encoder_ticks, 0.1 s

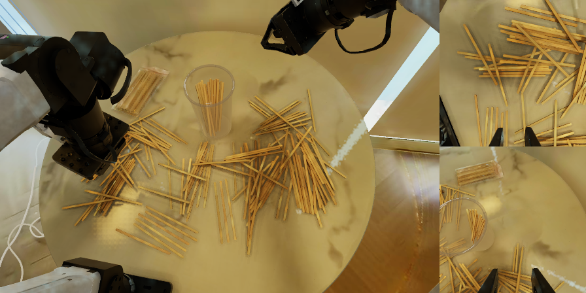R joints 18 111 109 -54 -27 -32, 441 -5 236, 33 59 -74, 86 -51 -2, 33. L joints 0 77 63 -77 -15 -75, 209 272 141, -2 26 -96, 96 -26 -9, 21. Camera 60 0 551, 45 15 -88, 16 -98 -8
2252,3310,3290,1435,1740,1679,33,2044,2927,2760,1174,1879,1194,21

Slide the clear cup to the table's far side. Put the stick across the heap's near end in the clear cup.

2322,3412,3352,1494,1676,1627,31,2003,2956,2666,1229,1794,907,21
